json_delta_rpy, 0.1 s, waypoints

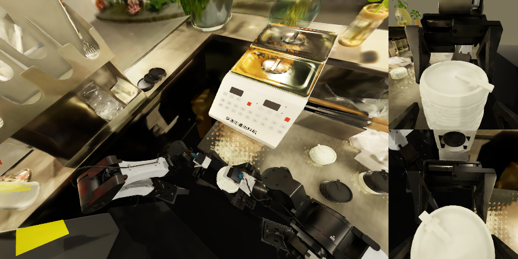R 130 -26 233, 16 76 -63, 98 -21 -1, 90. L 136 14 207, -21 -98 0, -98 21 1, 95. Camera 68 12 728, 39 27 -88, 31 -94 -15

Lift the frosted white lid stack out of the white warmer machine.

{"right": {"position": {"x": -0.1, "y": -0.2, "z": -0.1}, "rotation": {"roll": 0.2, "pitch": 0.3, "yaw": 0.1}, "grip": 0.89}, "left": {"position": {"x": 1.9, "y": -18.3, "z": -2.7}, "rotation": {"roll": 0.3, "pitch": 0.3, "yaw": 0.4}}}
